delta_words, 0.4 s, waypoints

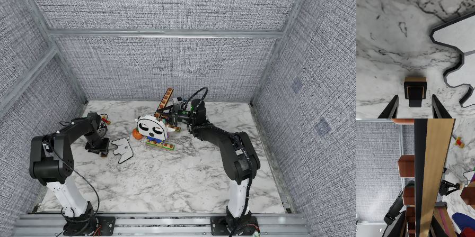R -80 619 548, -98 -1 18, -1 100 0, 27. L -393 834 460, 0 100 0, 100 0 -1, 44. Camera 869, 0 77 64, 100 -1 0

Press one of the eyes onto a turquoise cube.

R right 0 tipaway 0 close 27 L away 1 tipaway 0 close 44
